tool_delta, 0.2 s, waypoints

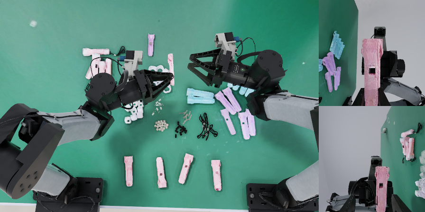R 86 628 318, -96 2 29, 2 100 -2, 48. L 21 644 279, 92 5 38, 4 -100 4, 18. Camera 819, -1 95 30, 100 1 0

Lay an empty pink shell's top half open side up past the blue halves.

R500500500500500500499 L501510505497498500487
